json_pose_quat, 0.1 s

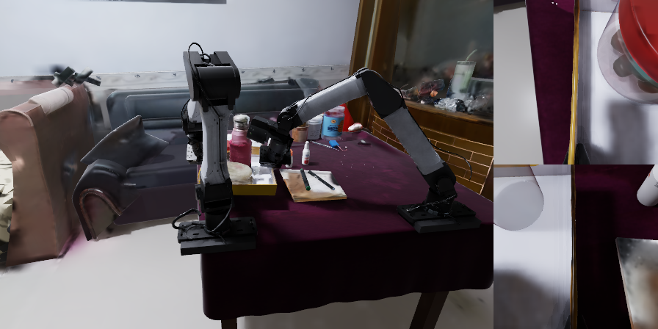R 285 108 57, 61 0 -79, -13 -99 -9, 2. L 323 336 66, 59 -11 -80, -12 -99 5, 2. Camera -588 315 458, 91 -12 -40, -13 -99 0
{"right": {"position": [0.285, 0.108, 0.057], "rotation": [0.024, -0.943, 0.076, -0.322], "gripper": 0.002}, "left": {"position": [0.323, 0.336, 0.066], "rotation": [0.040, 0.947, -0.048, 0.315], "gripper": 0.002}}

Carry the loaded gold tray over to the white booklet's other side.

{"right": {"position": [0.287, 0.127, 0.088], "rotation": [0.069, -0.937, 0.082, -0.333], "gripper": 0.000}, "left": {"position": [0.331, 0.314, 0.093], "rotation": [0.087, 0.932, -0.064, 0.347], "gripper": 0.000}}
